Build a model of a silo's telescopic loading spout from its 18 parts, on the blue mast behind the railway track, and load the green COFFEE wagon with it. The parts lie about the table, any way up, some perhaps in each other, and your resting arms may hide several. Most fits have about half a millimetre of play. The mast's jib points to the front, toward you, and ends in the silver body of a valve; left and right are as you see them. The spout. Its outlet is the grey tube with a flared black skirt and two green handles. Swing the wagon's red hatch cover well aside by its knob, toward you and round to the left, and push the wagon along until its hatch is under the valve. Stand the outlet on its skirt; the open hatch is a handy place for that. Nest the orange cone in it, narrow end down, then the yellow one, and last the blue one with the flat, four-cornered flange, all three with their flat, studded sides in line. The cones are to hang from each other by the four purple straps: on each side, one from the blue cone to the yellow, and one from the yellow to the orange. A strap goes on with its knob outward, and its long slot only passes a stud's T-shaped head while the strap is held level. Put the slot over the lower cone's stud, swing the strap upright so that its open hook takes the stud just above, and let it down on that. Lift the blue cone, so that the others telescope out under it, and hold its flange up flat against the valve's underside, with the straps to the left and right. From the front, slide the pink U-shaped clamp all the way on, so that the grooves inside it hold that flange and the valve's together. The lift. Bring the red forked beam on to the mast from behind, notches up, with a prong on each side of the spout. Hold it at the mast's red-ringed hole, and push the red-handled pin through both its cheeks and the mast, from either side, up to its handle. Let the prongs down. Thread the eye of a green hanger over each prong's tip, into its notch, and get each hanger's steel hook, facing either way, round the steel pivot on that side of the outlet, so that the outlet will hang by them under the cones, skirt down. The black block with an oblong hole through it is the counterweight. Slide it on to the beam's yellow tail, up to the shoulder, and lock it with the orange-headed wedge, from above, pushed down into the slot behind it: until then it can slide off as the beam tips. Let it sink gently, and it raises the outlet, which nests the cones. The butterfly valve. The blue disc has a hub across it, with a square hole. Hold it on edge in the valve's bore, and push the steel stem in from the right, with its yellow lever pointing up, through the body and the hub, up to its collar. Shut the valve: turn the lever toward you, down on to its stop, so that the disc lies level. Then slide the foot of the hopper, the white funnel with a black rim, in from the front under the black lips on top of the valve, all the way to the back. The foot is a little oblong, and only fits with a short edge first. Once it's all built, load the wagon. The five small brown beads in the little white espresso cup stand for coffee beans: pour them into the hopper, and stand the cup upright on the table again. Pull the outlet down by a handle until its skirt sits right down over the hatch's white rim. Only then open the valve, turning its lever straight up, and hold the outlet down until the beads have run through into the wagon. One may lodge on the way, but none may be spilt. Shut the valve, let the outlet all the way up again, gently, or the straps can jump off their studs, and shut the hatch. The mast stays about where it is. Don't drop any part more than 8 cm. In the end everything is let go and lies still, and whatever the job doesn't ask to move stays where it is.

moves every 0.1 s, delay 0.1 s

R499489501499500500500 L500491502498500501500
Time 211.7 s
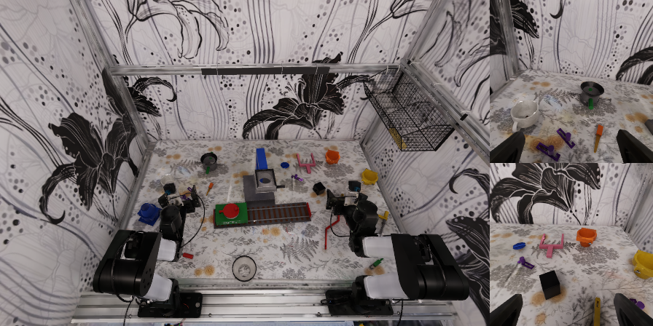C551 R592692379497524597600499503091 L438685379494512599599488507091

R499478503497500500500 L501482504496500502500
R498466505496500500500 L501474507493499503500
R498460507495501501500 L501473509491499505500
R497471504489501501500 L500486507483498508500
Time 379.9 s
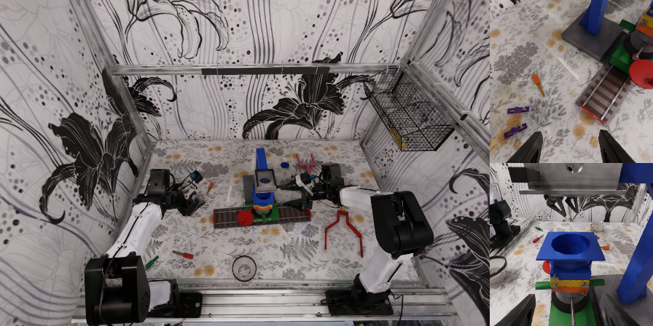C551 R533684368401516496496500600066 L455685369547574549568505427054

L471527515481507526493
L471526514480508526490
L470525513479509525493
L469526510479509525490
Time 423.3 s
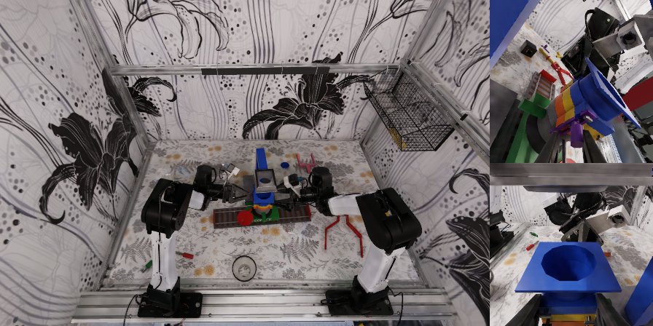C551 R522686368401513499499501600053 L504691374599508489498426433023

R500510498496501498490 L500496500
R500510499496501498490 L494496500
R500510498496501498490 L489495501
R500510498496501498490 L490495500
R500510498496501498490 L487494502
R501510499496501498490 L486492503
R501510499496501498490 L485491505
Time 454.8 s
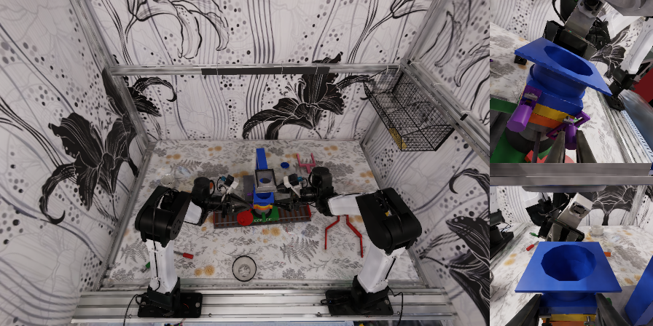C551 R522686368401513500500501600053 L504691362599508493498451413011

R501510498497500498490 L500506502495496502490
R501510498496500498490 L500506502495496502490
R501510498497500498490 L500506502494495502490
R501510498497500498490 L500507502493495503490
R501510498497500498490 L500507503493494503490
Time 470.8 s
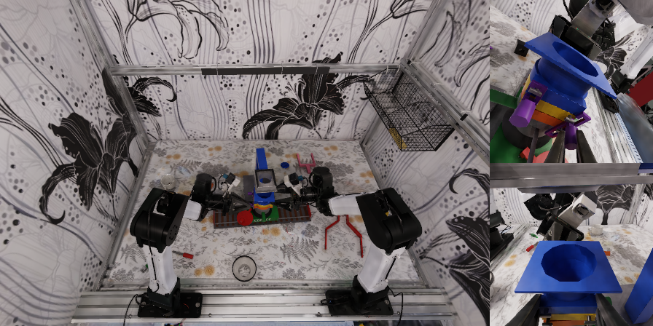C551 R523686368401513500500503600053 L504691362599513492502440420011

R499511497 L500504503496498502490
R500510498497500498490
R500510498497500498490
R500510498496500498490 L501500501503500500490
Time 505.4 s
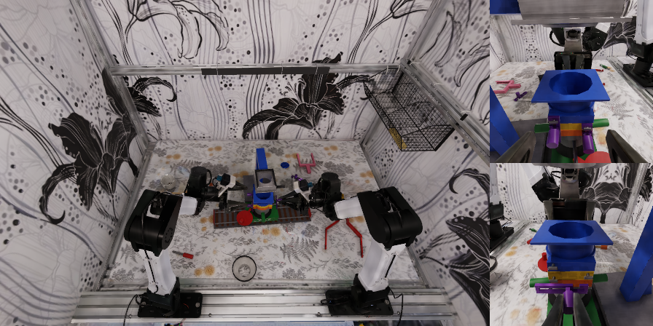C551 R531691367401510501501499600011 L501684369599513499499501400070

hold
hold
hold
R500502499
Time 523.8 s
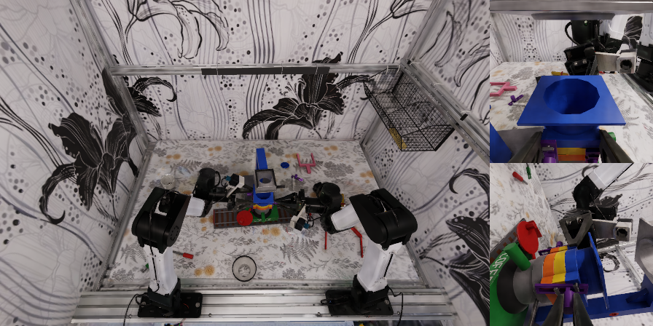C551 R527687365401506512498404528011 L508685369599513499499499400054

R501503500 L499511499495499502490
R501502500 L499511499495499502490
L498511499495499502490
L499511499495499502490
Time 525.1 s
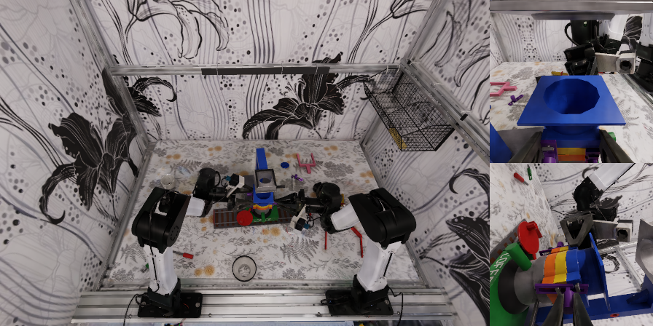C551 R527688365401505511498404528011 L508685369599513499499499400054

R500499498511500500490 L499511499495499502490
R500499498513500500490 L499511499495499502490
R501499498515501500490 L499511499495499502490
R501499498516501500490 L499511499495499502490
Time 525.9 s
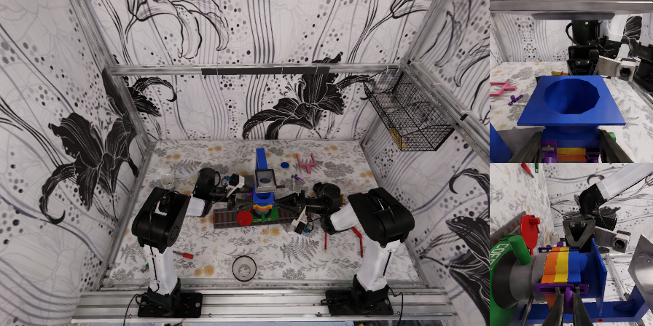C551 R527687364401504510497400508011 L508685369599513499499499400054

R501499498512502501490 L499511499495499502490
R501498499509502501490 L499511499495499502490
R500498499505502501490 L499511499495499502490
R500500499504502501490 L498511499495499502490
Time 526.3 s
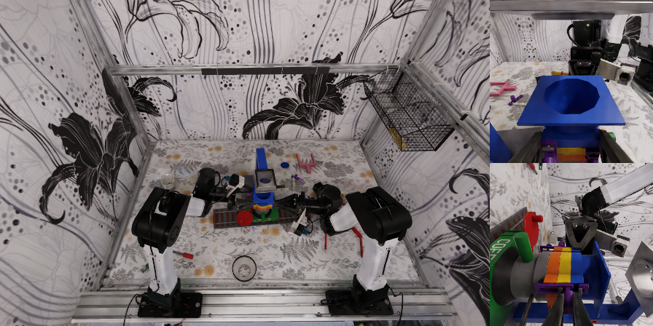C551 R527688364401503511497400500011 L508685369599513499499499400054

R501501499503502501490 L498511499495498502490
R501502500 L499511499495499502490
R501503500 L499511499495499502490
R501503500501502501490 L498511499495499502490
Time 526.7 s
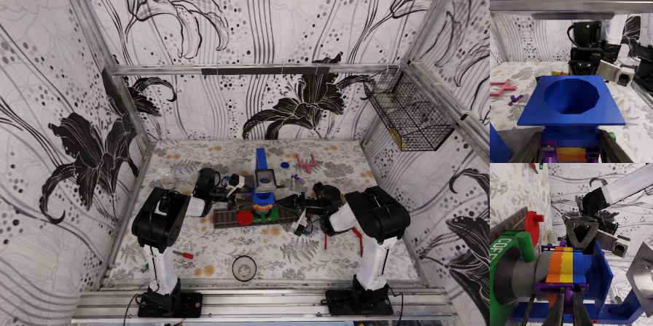C551 R527688364401503511497400498011 L508685369599513499499499400054

R501503500 L498511499495499502490
R501503499 L499511499495499502490
R501503499 L499511499495499502490
R501503500 L499511499495498502490
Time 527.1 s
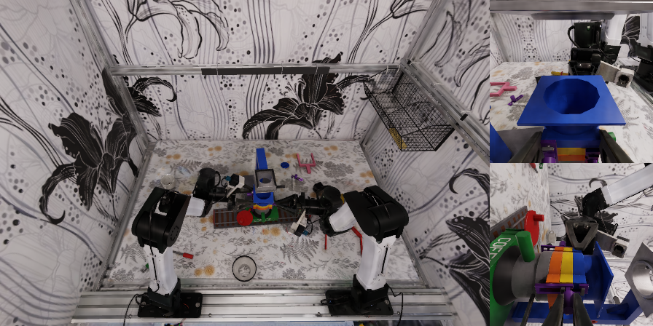C551 R527688364401502511498400497011 L508685369599513499499499400054

R501503500 L499511499495498502490
R501503500 L498511499495498502490
R501503500 L498511499495499502490
R501503500 L498511499495499502490
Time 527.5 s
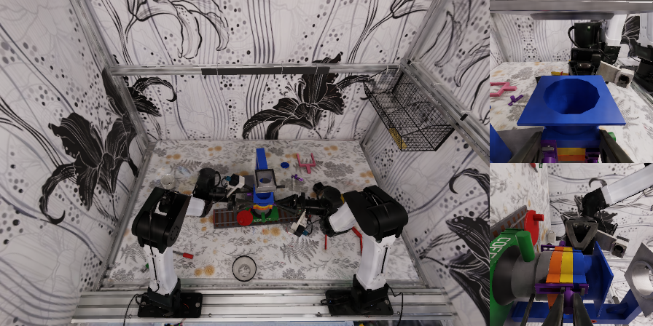C551 R527688364401502511498400496011 L508685369599513499499499400054

R500502500 L498511499495499502490
R500502500 L498511499495499502490
R500502500 L498511499495499502490
R500502500 L498511499495499502490
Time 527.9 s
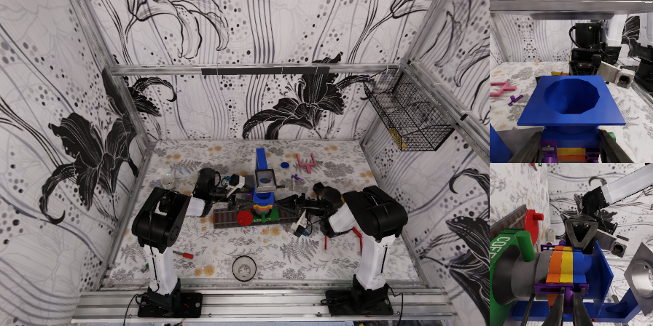C551 R527688364401501512498400496011 L508685369599513499499499400054

R500502499 L498511499495499502490
L498511499495499502490
L498511499495499502490
R500501500499500499514 L498511499495499502490
R500501500499500499512 L498511499495499502490
R500501500500500499510 L498511499495499502490
R500497501 L498511499495499502490
R500496500 L498511499495499502490
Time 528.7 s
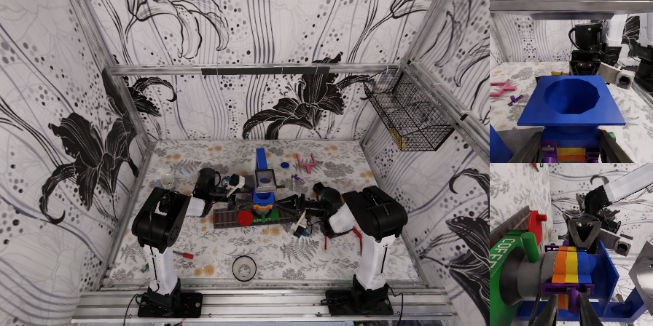C551 R527690364401503513497400499022 L508685369599513499499499400054

R500496500 L498511499495499502490
R506496500 L499511499495499502490
R511496499 L499511499495499502490
R510497498 L498511499495498502490
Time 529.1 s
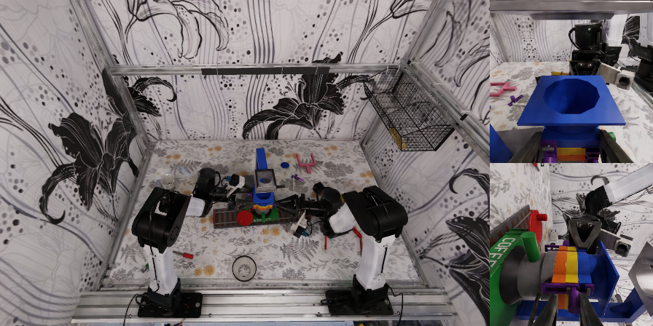C551 R527690364401503513497400498022 L508685369599513499499499400054

R512497498 L498511499495498502490
R512497498 L498511499495498502490
R513496498 L498511499495498502490
R513496498 L498511499495498502490
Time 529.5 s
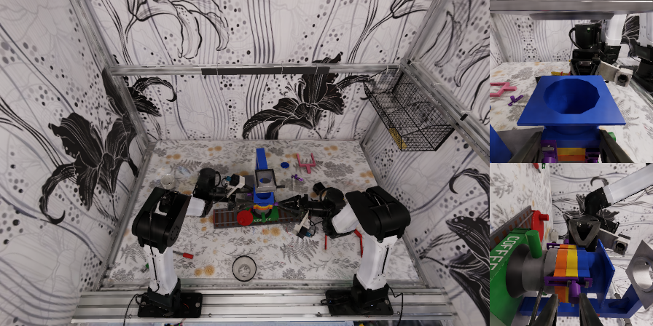C551 R531690363401503512497400500022 L509685369599513499499499400054

R510492499504499501500 L498511499495499502490
R508489500506498501500 L498511499495499502490
R506488500507499502500 L498511499495498502490
R504487500507499502500 L498511499495498502490
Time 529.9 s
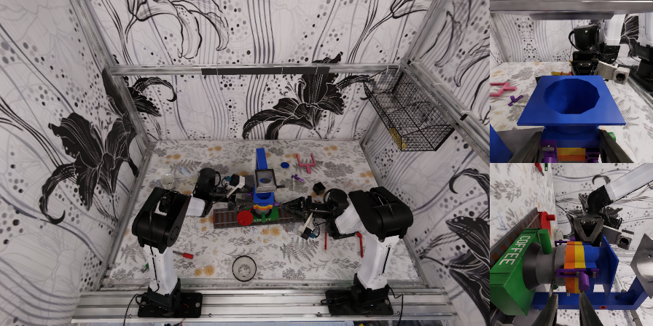C551 R534692362401505512496400504022 L509685369599513499499500400054

R502486500508499502500 L498511499495498502490
R501486501508499502500 L498511499495499502490
R501486502508499502500 L498511499495498502490
R501486502508500502500 L498511499495498502490
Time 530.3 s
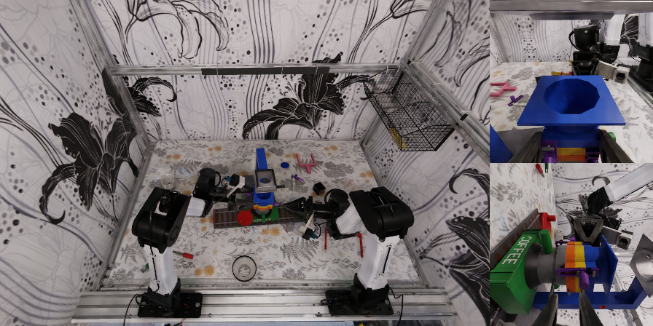C551 R535692362401505512496400504022 L509685369599513499499500400054

R501487502507500501500 L498511499495498502490
R500489502505500501500 L498511499495499502490
R500493502504500501500 L498511499495499502490
R500498502 L498511499495499502490
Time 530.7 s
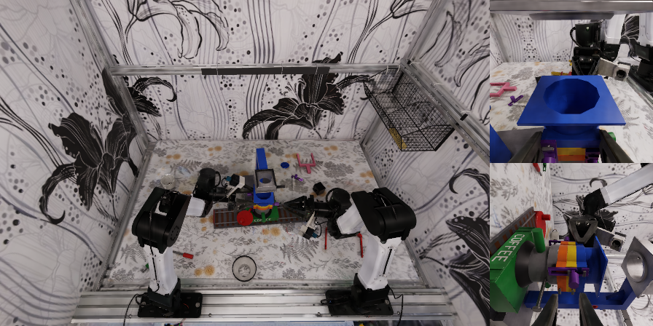C551 R535689362401503512497400498022 L509685369599513499499500400054

R500500502 L498511499495498502490
R500502502 L498511499495498502490
R500503502 L498511499494499502490
R500503502 L498511499495499502490
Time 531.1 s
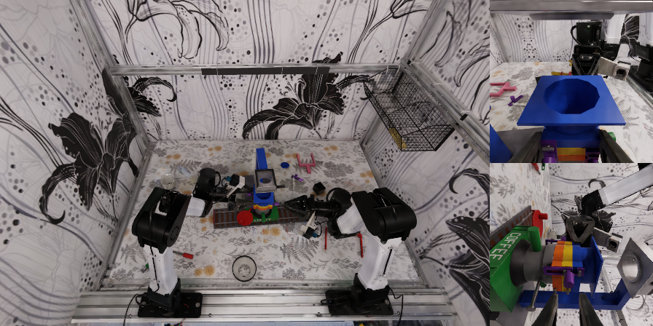C551 R535688362401502512498400496022 L509685369599513499499500400054

R500504501 L498511499495499502490
R500504500 L498511499495498502490
R500503500 L498511499495498502490
L498511499494498502490
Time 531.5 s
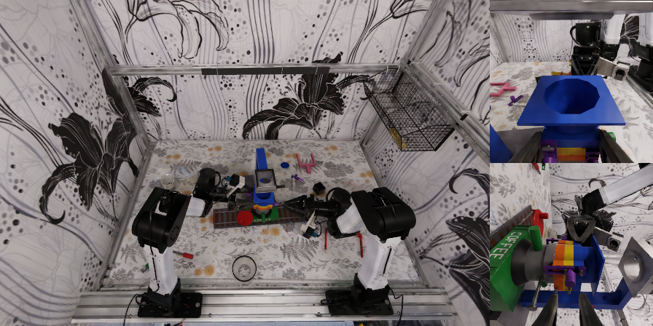C551 R535689362401502512498400497022 L509685369599513499499500400054

L498511499495499502490
L498511499495499502490
R503499509492505499500 L498511499495499502490
R505498517486510499500 L498511499495498502490
R508496524481514499500 L498511499495499502490
R510493528480516498500 L498511499494498502490
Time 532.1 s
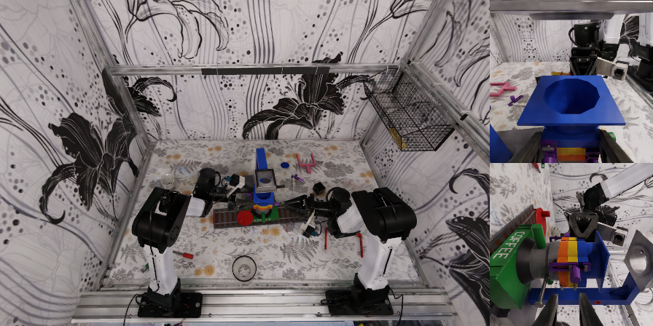C551 R536690364401504515497400506022 L509685369599513499499500400054

R512495530479518498500 L498511499495498502490
R513499530477518498500 L498511499495499502490
R515504528476519497500 L498511499495498502490
R516506528475519497500 L498511499495499502490
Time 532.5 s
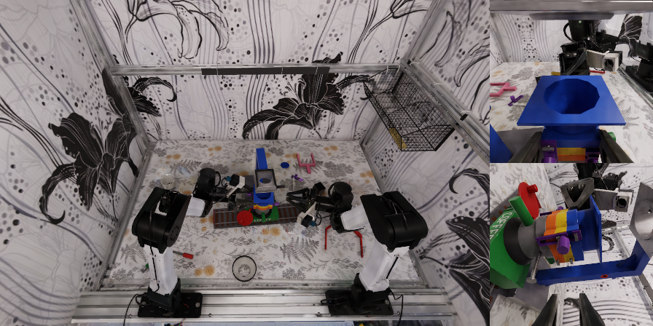C551 R539689373405510530497403525022 L509685369599513499499500400054

R518505527476518497500 L498511499495499502490
R519506527477518497500 L498511499495499502490
R520508527476518496500 L498511499495498502490
R520509525476518496500 L498511499495499502490
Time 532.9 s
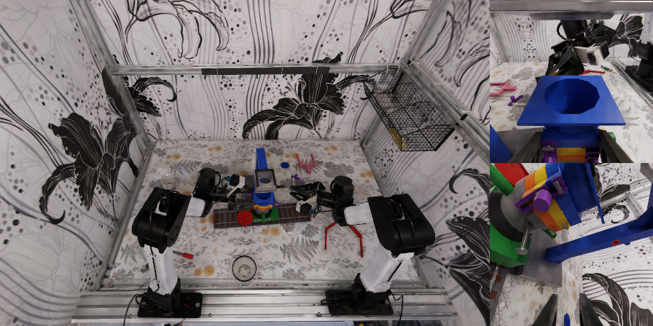C551 R545692381412522542501412547022 L509685369599513499499500400054

R520508525477518495500 L498511499494498502490
R521508525477517495500 L498511499495498502490
R521508525476517495504 L498511499495499502490
R521509525476517494500 L498511499495499502490
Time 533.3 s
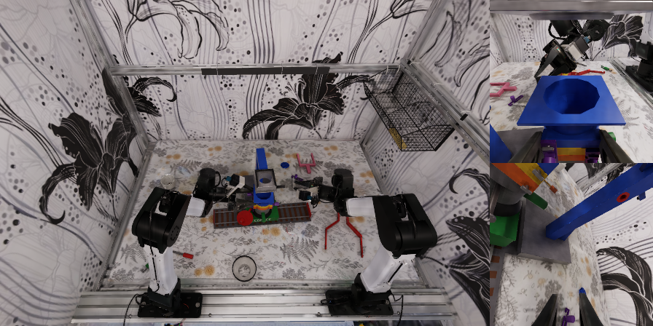C551 R550695390421536550507424565023 L509685369599513499499500400054

R520512524475516494500 L498511499495499502490
R519517522473515494500 L498511499495498502490
R519521521471515494500 L498511499495498502490
R518521519471515493500 L498511499495499502490
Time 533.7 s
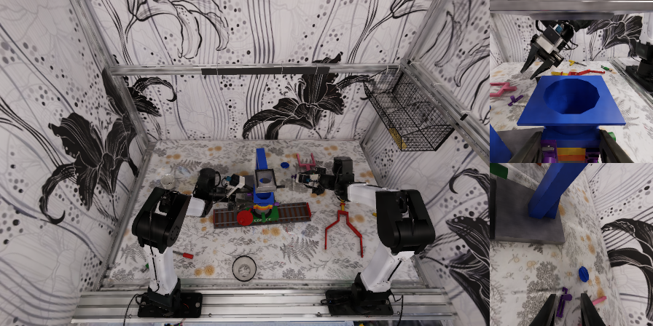C551 R556695400431550553514438577025 L509685369599513499499500400054

R516518518471515493500 L498511499495499502490
R514516517471514492500 L498511499495498502490
R512516514471514492500 L498511499494499502490
R510517511471513491500 L498511499494499502490
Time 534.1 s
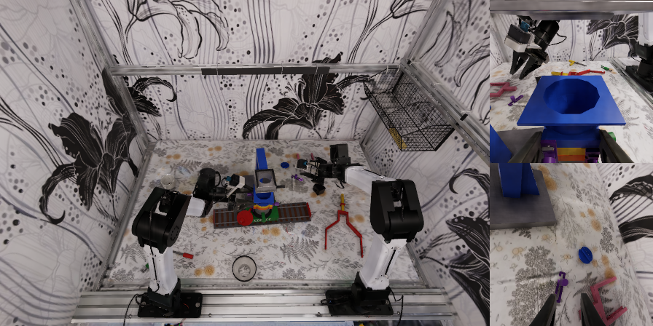C551 R561698410442566548523457587025 L509685369599513499499500400054

R507518506470513491500 L498511499495499502490
R503518503470512490500 L498511499495499502490
R498518497470512489500 L498511499495499502490
R495518492470511489500 L498511499495499502490
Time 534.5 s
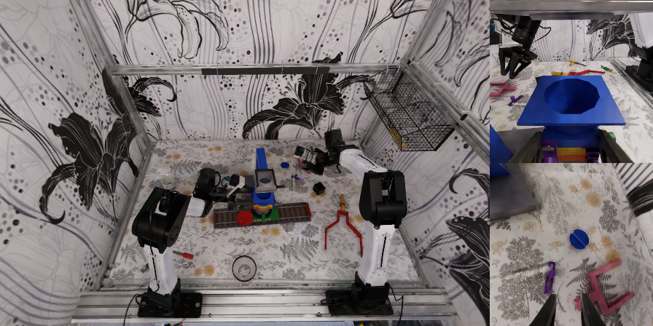C551 R564700418454580538533475591025 L509685369599513499499500400054

R496516486476508491500 L498511499494499502490
R498516482480506492500 L498511499494499502490
R499516480483505493500 L498511499495499502490
R498514485486504494500 L498511499495499502490
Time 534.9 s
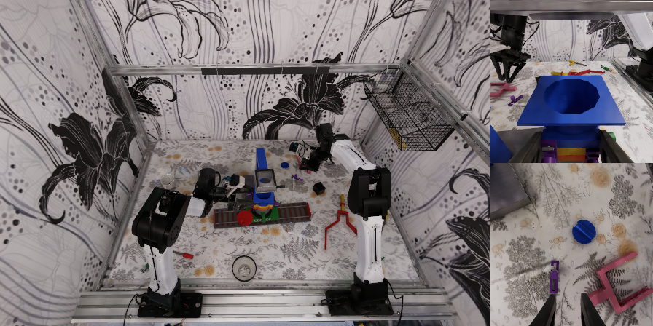C551 R563704418464590526540490591025 L509685369599513499499500400054

R495514489488503494500 L498511499494499502490
R494513490488503494500 L498511499494499502490
R494510490490502495500 L498511499495499502490
R495507490492501496500 L498511499494499502490
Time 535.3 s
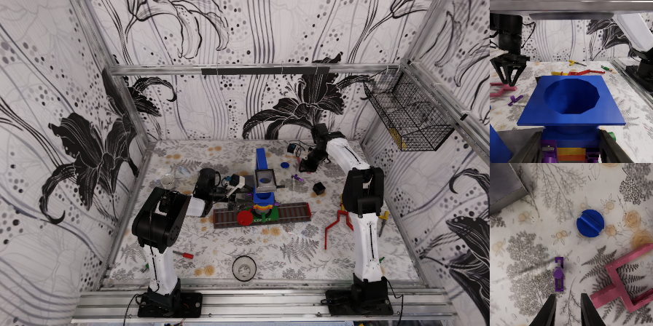C551 R563707418469593519544496590025 L509685369599513499499500400054

R497504489494500497500 L498511499494499502490
R497502492496499498500 L498511499495499502490
R496502493497498499500 L498511499495499502490
R496502494498498499500 L498511499495499502490
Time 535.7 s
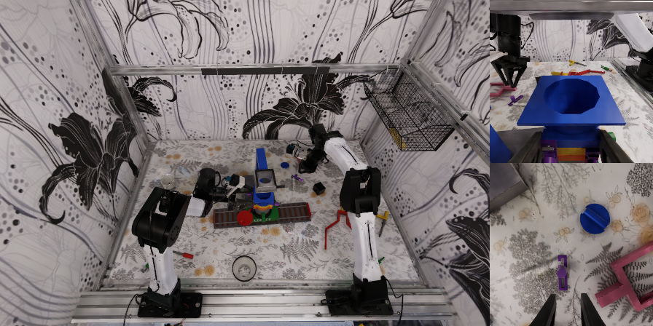C551 R563708416472595515545499589025 L509685369599513499499500400054

R496502495 L498511499494499502490
R496501497 L498511499494499502490
R498501498 L498511499495499502490
L498511499495499502490
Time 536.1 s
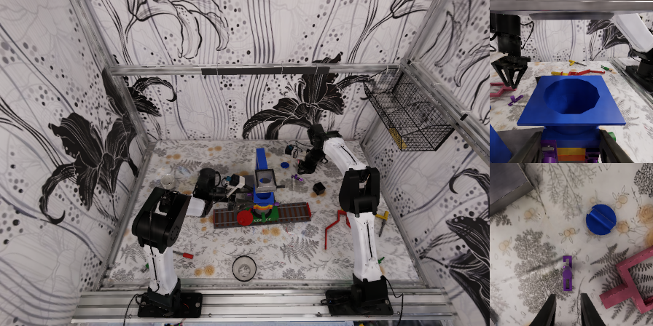C551 R561708415472595514544500590025 L509685369599513499499500400054

L498511499494499502490
L498511499495499502490
L498511499494499502490
L498511499494499502490
R499508502 L498511499495499502490
R497515502 L498511499495499502490
R496520502500499501500 L498511499494499502490
R495522501 L498511499494499502490
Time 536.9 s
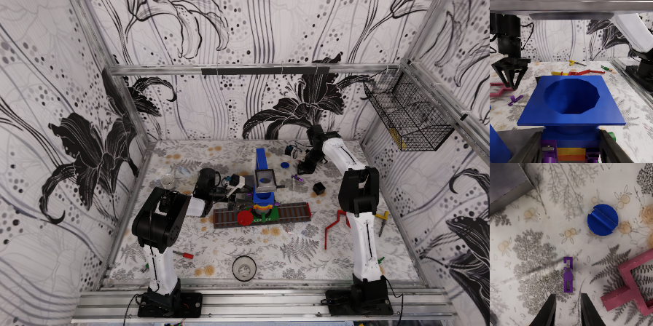C551 R561709416472595514544500590025 L509685369599513499499500400054

R495517500 L498511499495499502490
R495514500 L498511499495499502490
R494512499 L498511499494499502490
R494513499 L498511499494499502490
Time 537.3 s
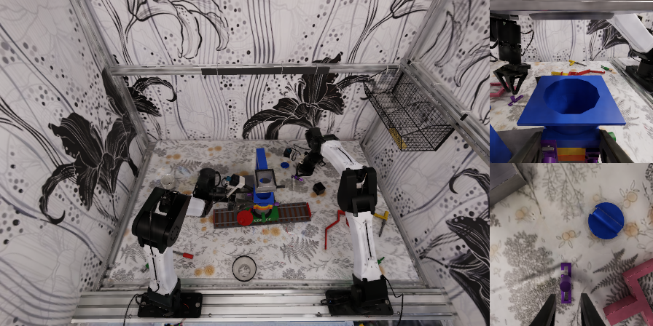C551 R561714416472595514544500590025 L509685369599513499499500400054

R494515499 L498511499495499502490
R495516499 L498511499495499502490
R495514498 L498511499494499502490
R496511498 L498511499494499502490
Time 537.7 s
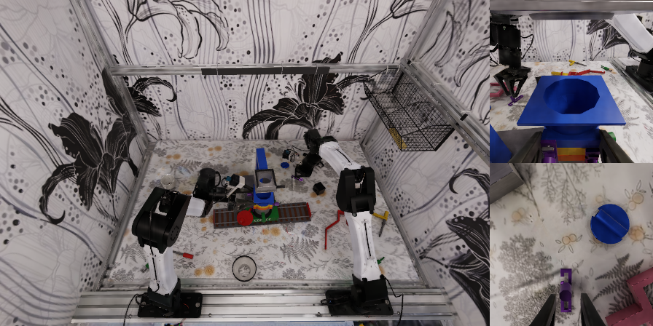C551 R560716417472595513543500590025 L509685369599513499499500400054

R497508498 L499511499494499502490
R497506498 L499511499495499502490
R497506497 L498511499495499502490
R497506497 L498511499495499502490
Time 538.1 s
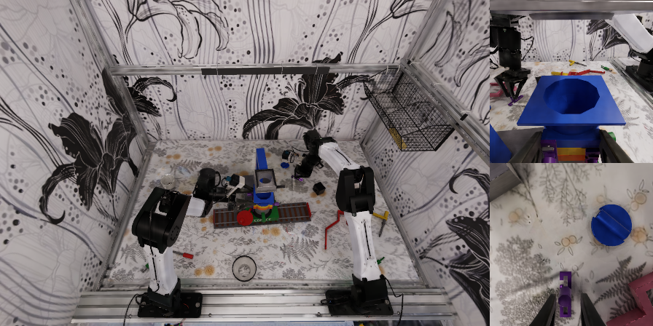C551 R559717417472595514543500590025 L509685369599513499499500400054

R498506497 L498511499494499502490
R498505497 L498511499494499502490
R499503498 L498511499495499502490
R499501499 L498511499495499502490
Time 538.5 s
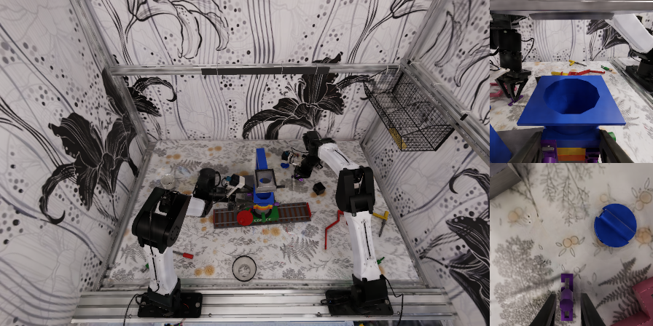C551 R559718416472595513543500590025 L509685369599513499499500400054

L498511499495499502490
L498511499494499502490
L498511499494499502490
L498511499495499502490
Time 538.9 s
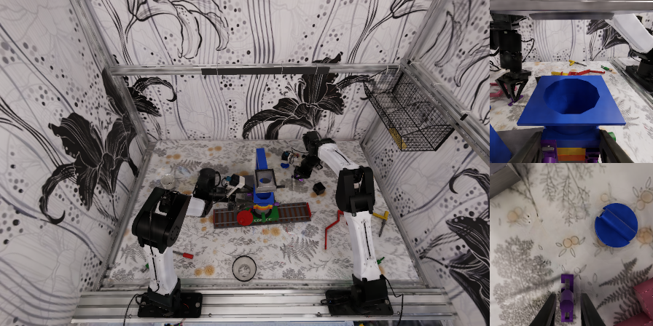C551 R559719416472595513543500590025 L509685369599513499499500400054

R499500499499500500474 L498511499495499502490
R499500499499500500474 L498511499495499502490
R499500499499500500489 L498511499494499502490
R499499500499500500489 L498511499495499502490
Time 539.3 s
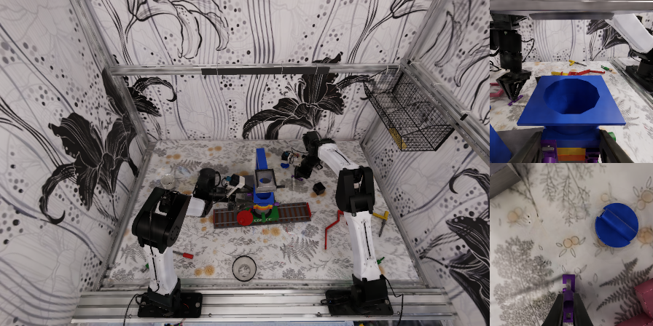C551 R559719416472595513543501590011 L509685369599513499499500400054

R499499500500500500489 L498511499495499502490
R499491500 L498511499495499502490
R499483499 L498511499495499502490
R499469499 L498511499494499502490
R500457501 L498511499494499502490
